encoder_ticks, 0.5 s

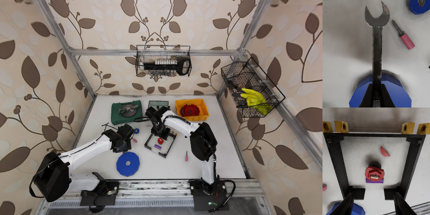R joints 44 115 97 -72 0 74, 276 -36 101, 0 1 -100, -49 -87 -1, 61. L joints -36 76 47 -51 -13 -46, 214 192 78, 24 7 -97, 20 -98 -2, 12. Camera -121 -35 885, 63 -1 -78, -1 -100 0
2547,3351,3148,1233,2048,2885,61,1634,2912,2580,1465,1906,1528,12

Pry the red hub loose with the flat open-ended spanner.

2547,3351,3148,1233,2048,2885,62,1811,2948,2574,1515,1938,1550,0
